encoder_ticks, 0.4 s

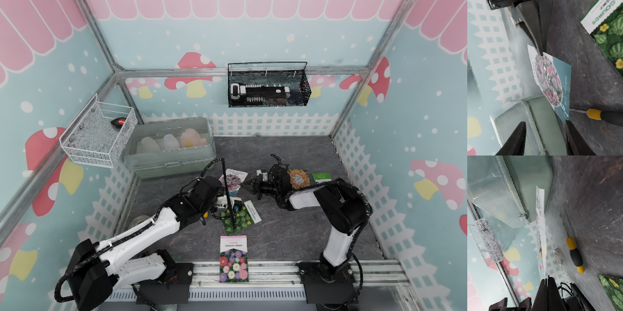R joints 30 106 41 45 -41 94, 333 7 113, 31 91 -26, -35 -15 -92, 1. L joints -46 63 45 -23 -16 76, 267 103 182, 70 -31 -64, -59 24 -77, 40. Camera -123 55 881, 63 -1 -78, -1 -100 1
2385,3255,2519,2564,1584,3113,1,1526,2770,2560,1791,1862,2910,40

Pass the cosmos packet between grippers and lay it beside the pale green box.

2385,3255,2519,2564,1584,3113,0,1512,2718,2295,2254,1827,2933,40
